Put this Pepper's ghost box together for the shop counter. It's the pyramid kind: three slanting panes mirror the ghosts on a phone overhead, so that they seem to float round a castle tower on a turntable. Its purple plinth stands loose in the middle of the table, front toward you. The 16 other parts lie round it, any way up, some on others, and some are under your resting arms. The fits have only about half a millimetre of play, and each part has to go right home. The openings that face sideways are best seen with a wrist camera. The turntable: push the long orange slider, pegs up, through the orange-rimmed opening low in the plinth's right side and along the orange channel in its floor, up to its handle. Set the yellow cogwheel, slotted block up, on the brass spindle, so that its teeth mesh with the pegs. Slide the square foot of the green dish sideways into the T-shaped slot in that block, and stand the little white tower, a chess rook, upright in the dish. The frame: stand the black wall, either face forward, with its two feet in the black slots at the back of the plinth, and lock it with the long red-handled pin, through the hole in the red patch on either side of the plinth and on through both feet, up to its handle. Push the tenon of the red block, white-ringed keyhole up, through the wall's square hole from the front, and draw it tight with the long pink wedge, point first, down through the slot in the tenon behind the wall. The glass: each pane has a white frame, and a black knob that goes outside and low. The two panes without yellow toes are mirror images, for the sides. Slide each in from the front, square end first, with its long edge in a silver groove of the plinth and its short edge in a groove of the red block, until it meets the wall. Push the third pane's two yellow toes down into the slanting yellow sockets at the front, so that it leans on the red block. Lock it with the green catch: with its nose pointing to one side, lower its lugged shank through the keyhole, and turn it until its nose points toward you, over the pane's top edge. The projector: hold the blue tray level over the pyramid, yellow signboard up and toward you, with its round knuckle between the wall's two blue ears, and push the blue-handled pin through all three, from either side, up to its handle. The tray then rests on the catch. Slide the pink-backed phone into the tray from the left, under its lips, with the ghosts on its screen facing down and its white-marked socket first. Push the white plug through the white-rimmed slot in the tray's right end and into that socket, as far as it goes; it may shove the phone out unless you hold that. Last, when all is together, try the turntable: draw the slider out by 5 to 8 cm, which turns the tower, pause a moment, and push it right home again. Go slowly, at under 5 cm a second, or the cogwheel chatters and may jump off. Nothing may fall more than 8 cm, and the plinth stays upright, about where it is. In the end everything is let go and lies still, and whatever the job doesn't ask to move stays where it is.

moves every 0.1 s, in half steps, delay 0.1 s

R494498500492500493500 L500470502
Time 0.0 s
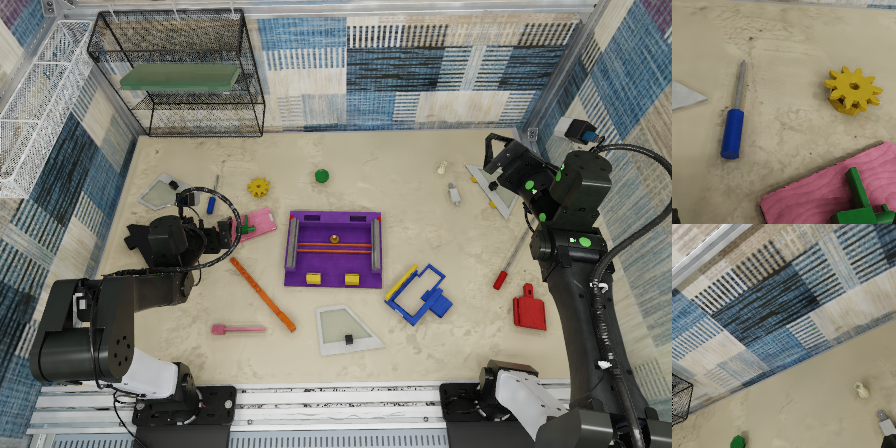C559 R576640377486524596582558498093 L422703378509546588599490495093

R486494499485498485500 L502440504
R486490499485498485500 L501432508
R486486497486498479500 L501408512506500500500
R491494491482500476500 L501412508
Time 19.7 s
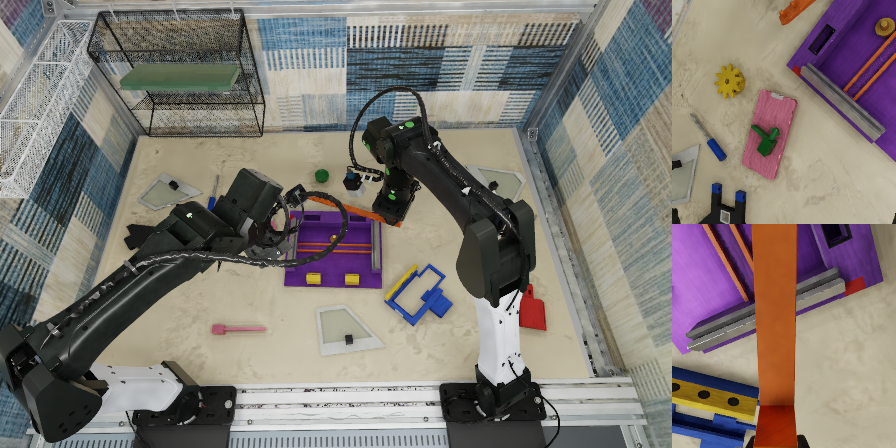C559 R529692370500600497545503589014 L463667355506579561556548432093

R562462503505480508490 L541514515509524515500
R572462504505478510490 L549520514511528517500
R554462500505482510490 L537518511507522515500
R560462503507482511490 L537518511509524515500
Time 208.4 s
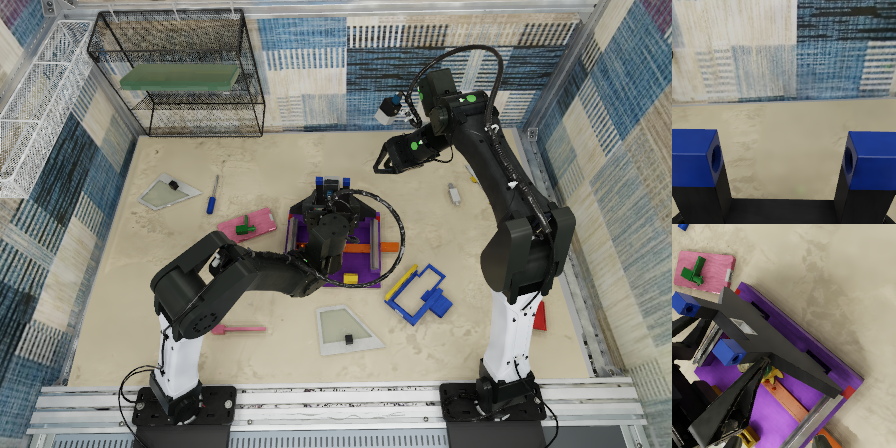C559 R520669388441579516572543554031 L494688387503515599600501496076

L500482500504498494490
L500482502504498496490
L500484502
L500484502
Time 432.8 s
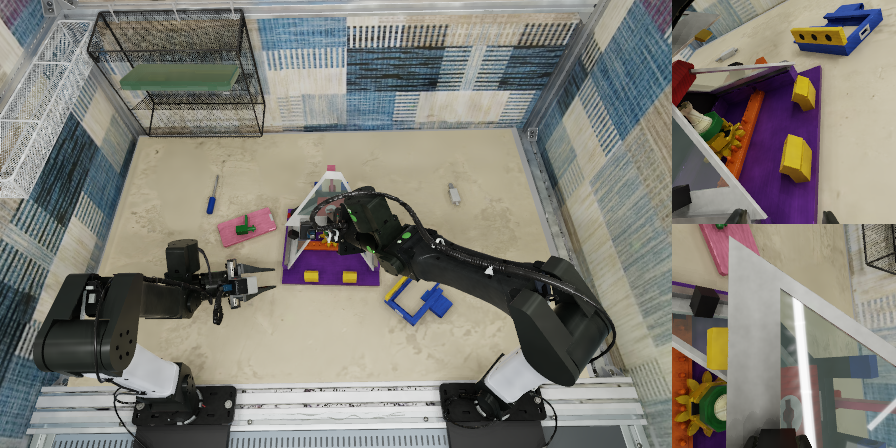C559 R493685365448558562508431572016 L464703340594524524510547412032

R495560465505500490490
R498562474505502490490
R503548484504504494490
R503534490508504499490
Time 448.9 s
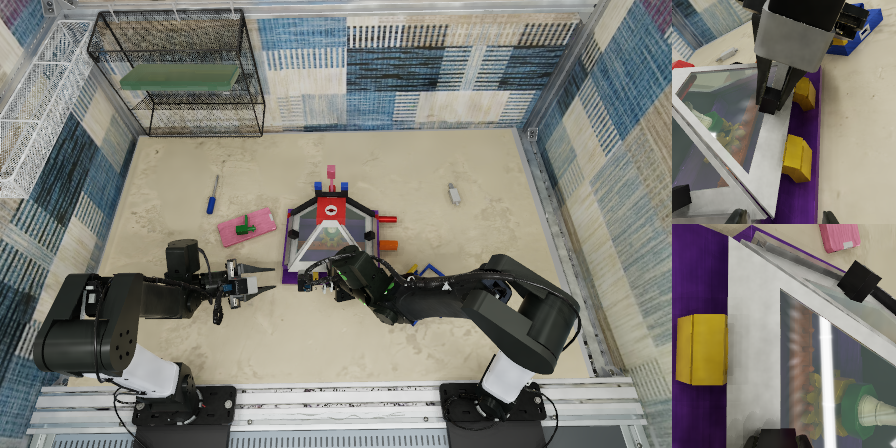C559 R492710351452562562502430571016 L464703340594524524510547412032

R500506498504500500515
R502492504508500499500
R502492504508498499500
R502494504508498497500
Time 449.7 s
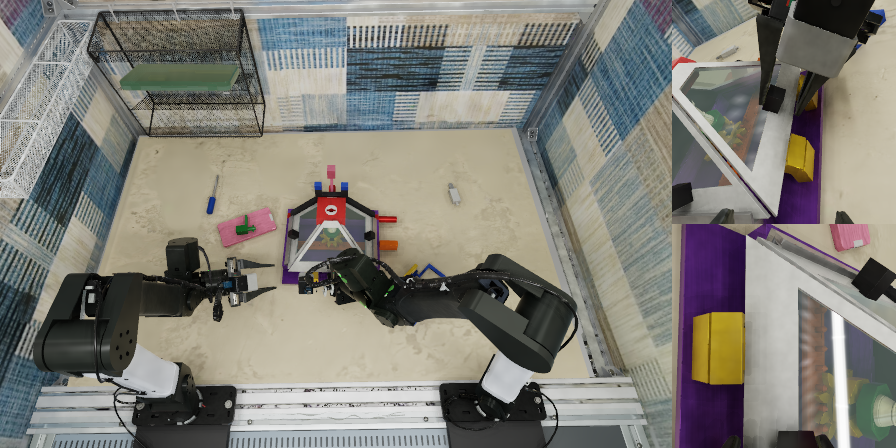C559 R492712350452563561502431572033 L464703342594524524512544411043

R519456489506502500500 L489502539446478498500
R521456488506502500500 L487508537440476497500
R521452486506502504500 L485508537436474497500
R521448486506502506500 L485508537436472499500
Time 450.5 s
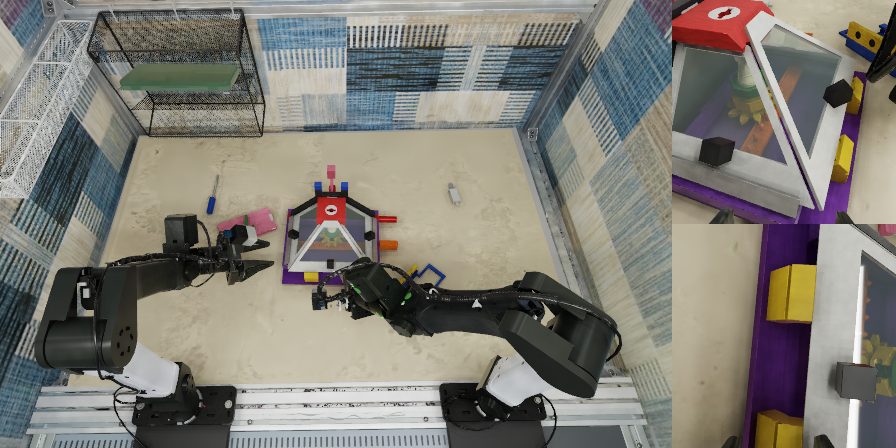C559 R500712341453571553495438578033 L460700355589534530531501405044

R503374591523490562500 L482506529438470497500
R488376575528488554500 L487508517452478498500
R488362575534484557500 L486508519454476498500
R481372563536486547500 L489510509466482499500
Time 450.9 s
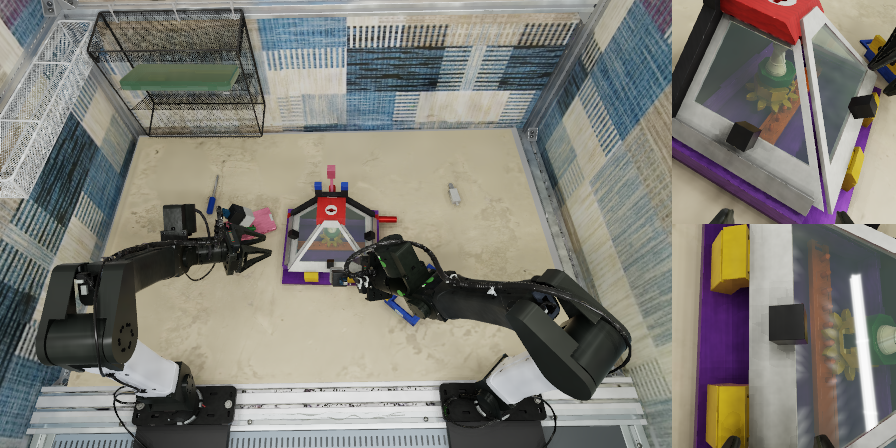C559 R506709348442565549505443582033 L458700359586540531542478412044

R499368566542482551500 L487508517462480499500
R520366574548482554500 L486508523458476499500
R545368572556478557500 L482508529452472498500
R553370562564474555500 L482510529448470498500
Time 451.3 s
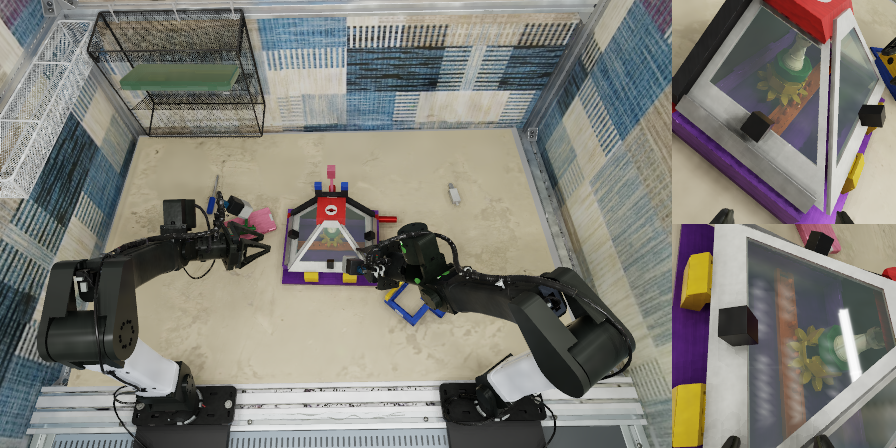C559 R508705352430555546509443582033 L457700361584544531548466419044

R557380539570468548500 L480512527446468498500
R563382521577466540500 L480514525446468498500
R541386517572472530500 L483512515458474499500
R517394517565480521500 L483512515458474499500
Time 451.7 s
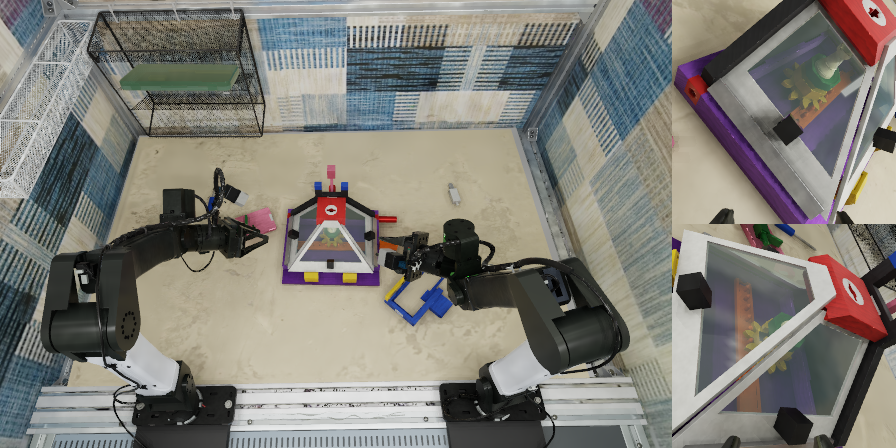C559 R521699357416530545516436575033 L455701366580550532558447438044

R498406520553488512500 L483512517456472499500
R500420522546496508500 L480512523452468498500
R506432527538502505500 L478510524450466498500
R508436529536504505500 L476512520448464498500
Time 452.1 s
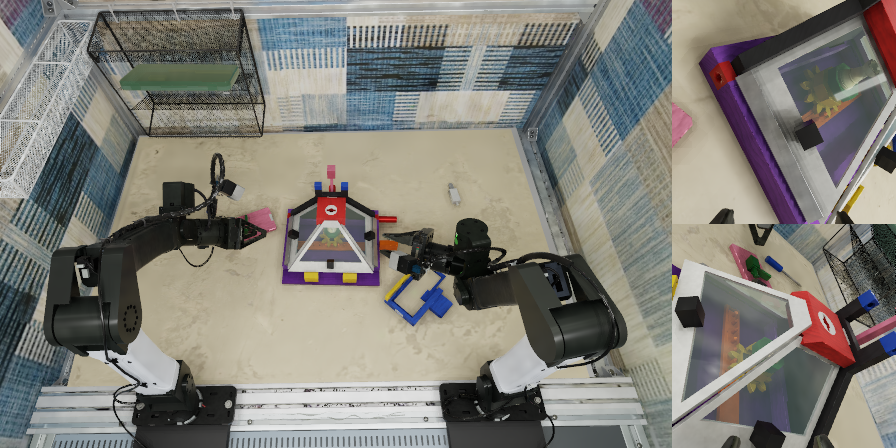C559 R522694356411520540515429569033 L453702369577555531563436457044

R506442527532506505500 L476512518448464498500
R504446524528506504500 L475514516448462500500
R504456520522506502500 L475514514448462500500
R505470518516506501500 L475512514448460500500
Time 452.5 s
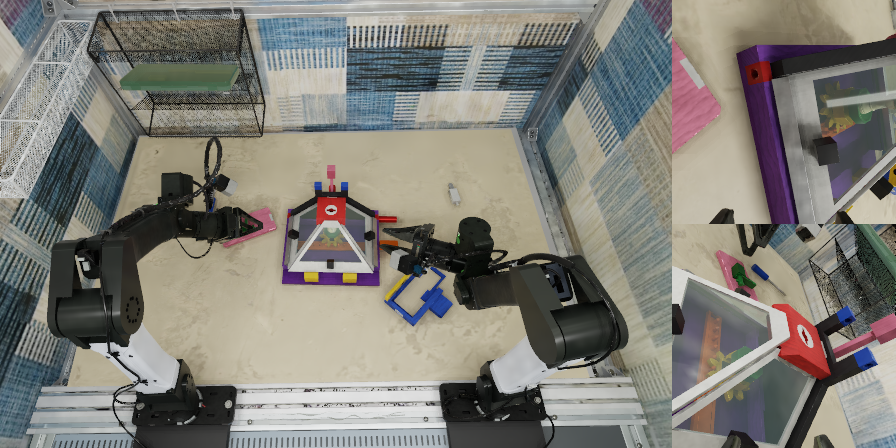C559 R521689357410515541516423562033 L450703372573561531567428482044

R505488512506504500500 L475512514448460500500
R504502506 L475512512450460500500
R502508502 L475514510450460500500
R500508500 L473514508450458500500
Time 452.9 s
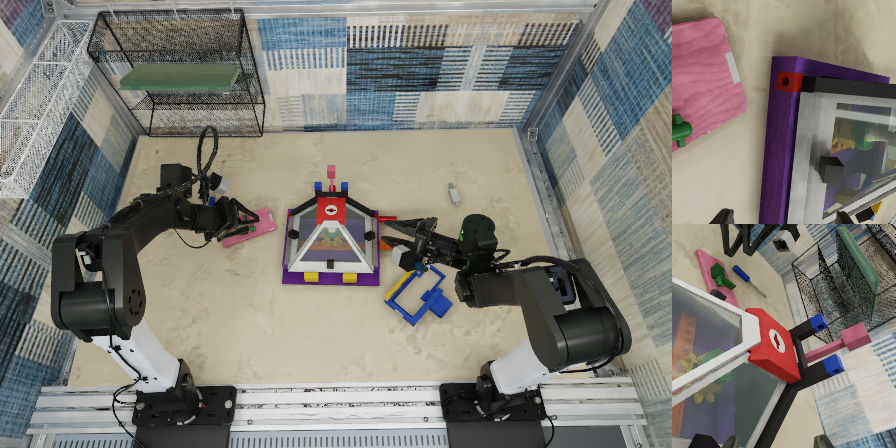C559 R522686359411512544517419556033 L447703375569567529567427510044

R500508500 L473514508450458502500
R500508500 L471512508450458502500
R500508498 L471512508450458502500
R500508500 L472512504450456502500
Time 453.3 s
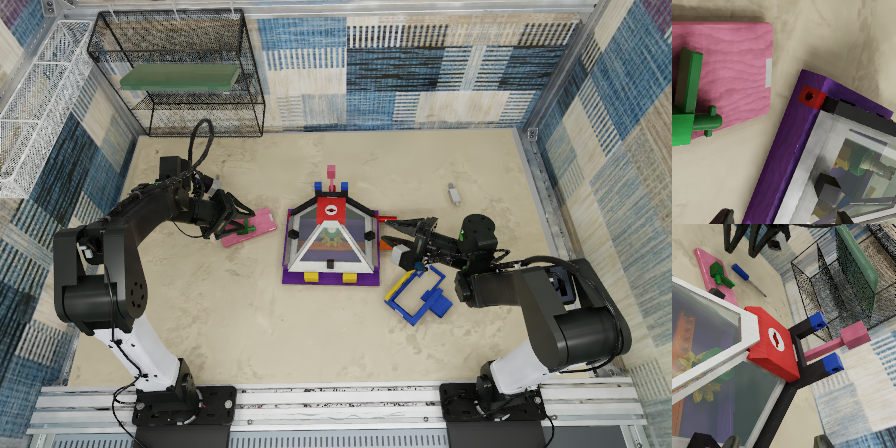C559 R522686359411512544517419556033 L444703377564572527562431537044

R500506500 L472512500450456502500
R500506500 L472512498450456504500
R500506498 L472512498452454504500
R500504498 L470512498452454504500
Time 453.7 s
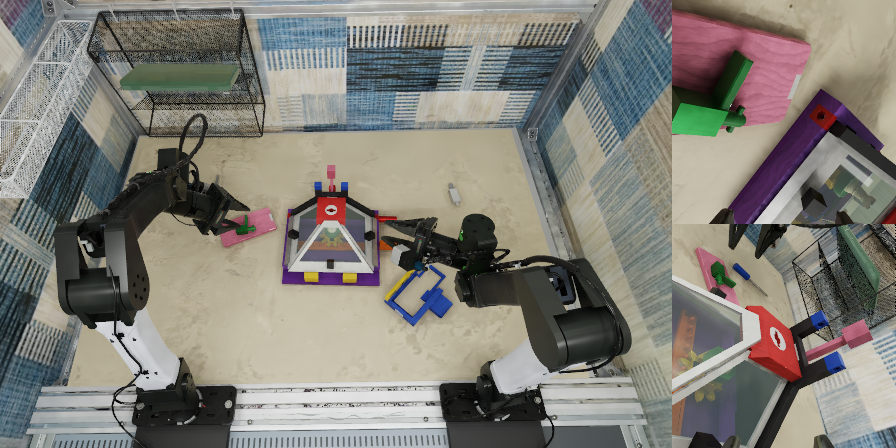C559 R522686359411512544517420557033 L441703378560577524554439558044

L470512494452454504500
L468512495451454506500
L469510492451454506500
L469510490451452506500
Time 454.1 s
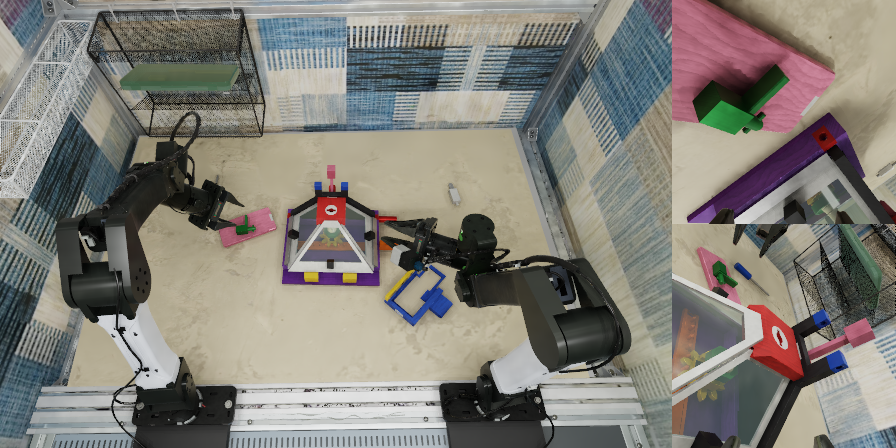C559 R522686359411513544517420558033 L438703379555581521540453578044

L469510488451452506500
L469510486453452508500
L469510486453452508500
L469510482455452511500
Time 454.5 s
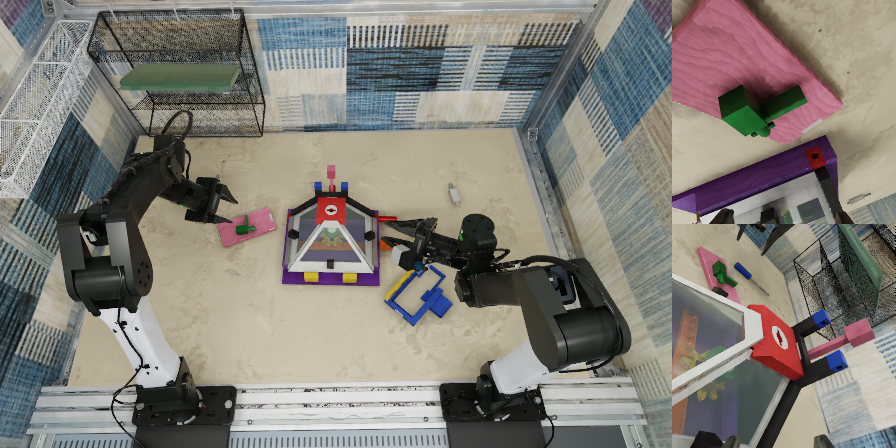C559 R522686359411513544517420558033 L434703381549586517521470593044

L469510482455454511500
L473510480461462509500
L475510480463462509500
L474508478463462509500
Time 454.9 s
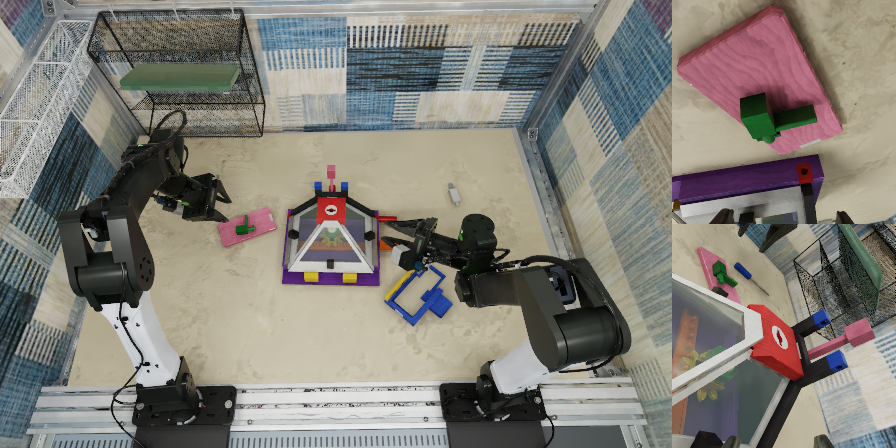C559 R522686359411513544517420558033 L431702380544589512503485599044

L477508480465466509500
L481508482473476508500
L485510481479484506500
L490510479484490505500
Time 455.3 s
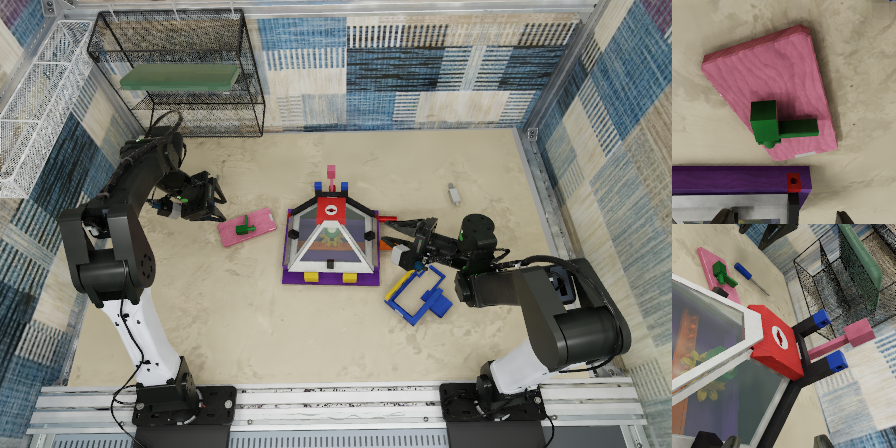C559 R522686359411513544517420558033 L429702380541591510490494599044

L489510481486494505500
L491510483488494505500
L491510483488496505500
L493508487490496503500
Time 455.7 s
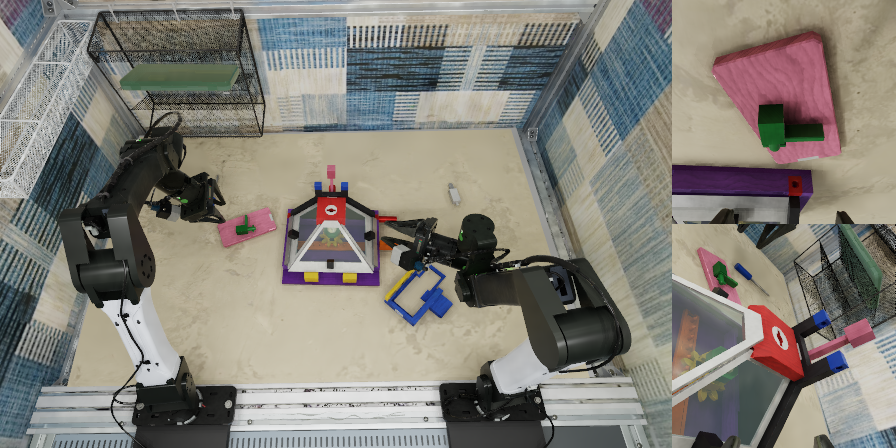C559 R522686359411513544517420558033 L429702379540591508488496599044

L495506492492498501500
L496502496
hold
hold
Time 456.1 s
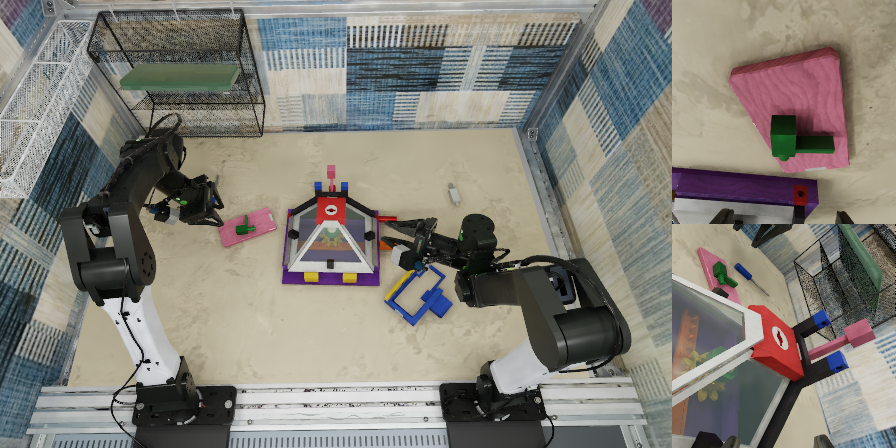C559 R522686359411513544517420558033 L428703378538592504487501599044

hold
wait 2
L514526503
L526548506
L526552506
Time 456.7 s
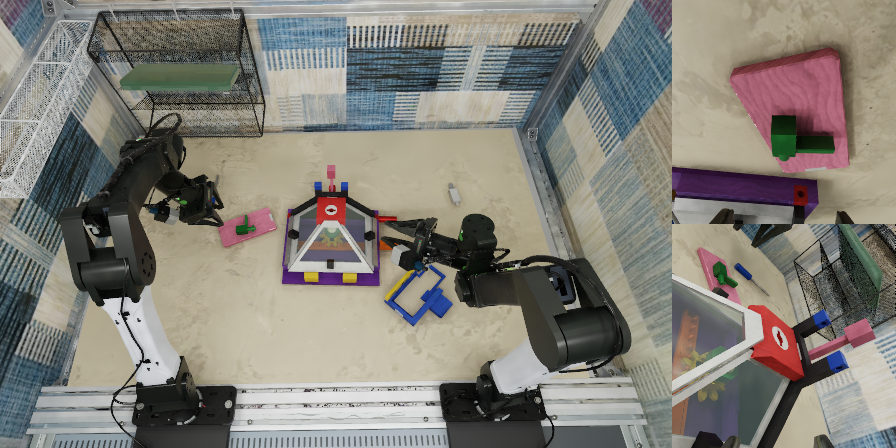C559 R522686359411513544517420558033 L428704378538592505486501599044

L528558504
L528552506
L526550506
L522544504
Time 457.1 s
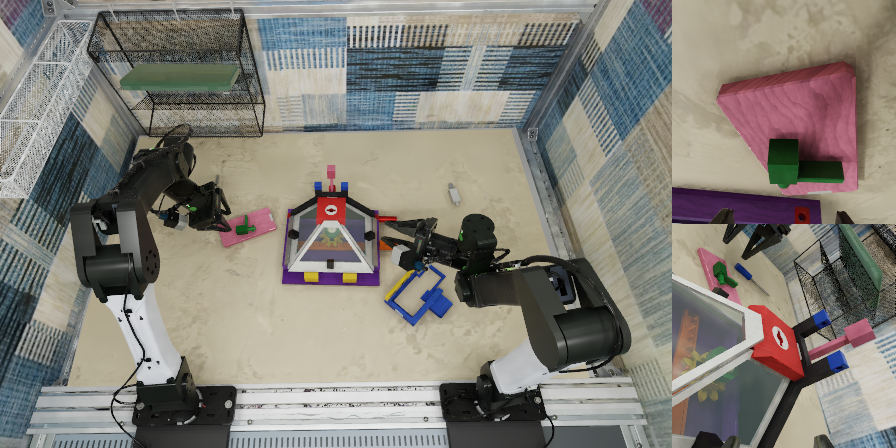C559 R522686359411513544517420558033 L431711378539592504486502599044

L518538503
L516534503
L516532501
L516530499
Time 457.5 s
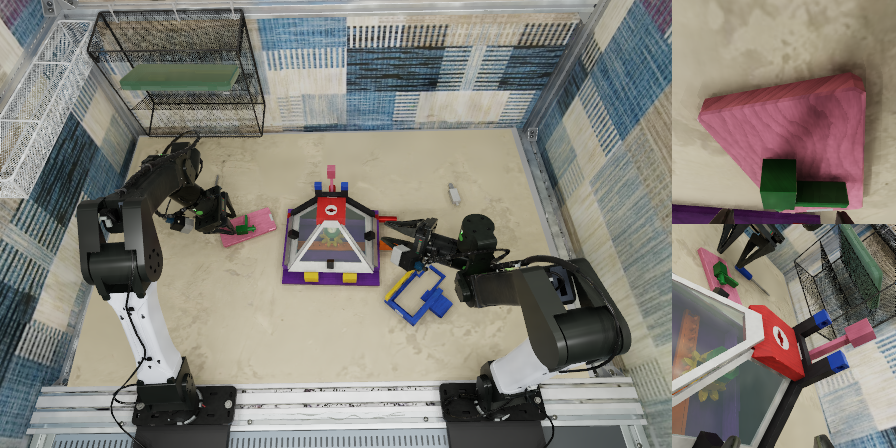C559 R522687359411513544517420558033 L433715379539592505486501599044

L516530497
L514530497
L514528497
L512524495
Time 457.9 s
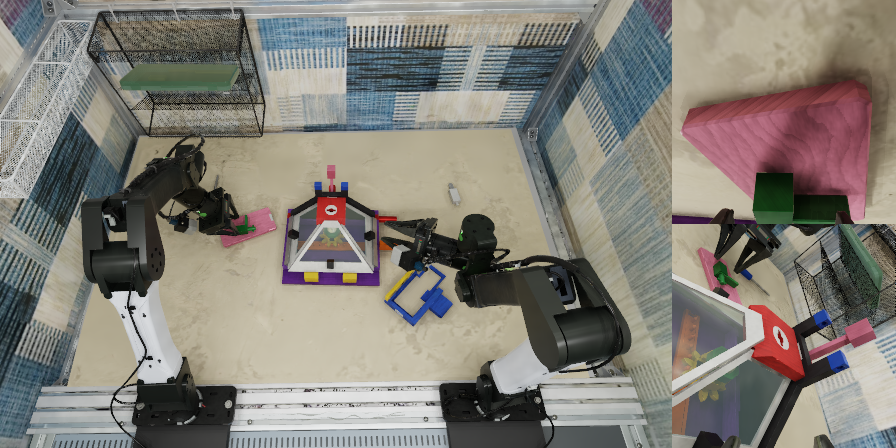C559 R522687359411513544517420558033 L434718379539592505486500599044

L510518495
L508516495
L509514493
L509514493
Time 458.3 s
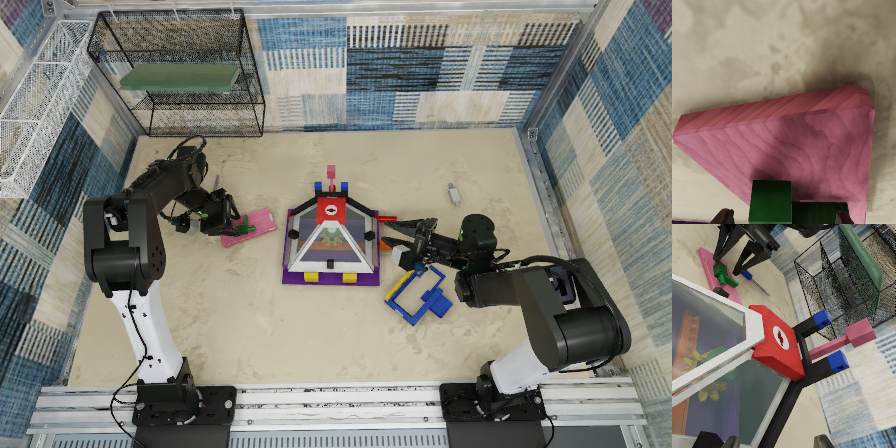C559 R522687359411513544517420558033 L434719380539592506486500599044

L506512494
L504508498
hold
hold
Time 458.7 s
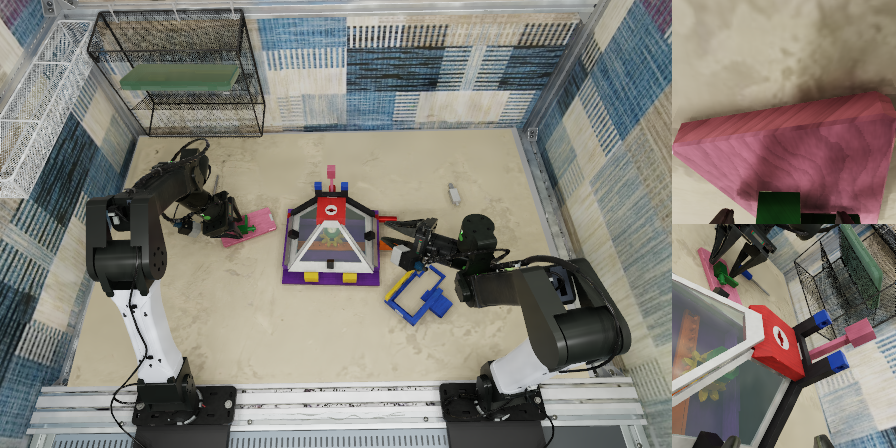C559 R522687359411513544517420558033 L435720379539592505486501599044

hold
hold
L500500500500500500460
L500500500500500500460
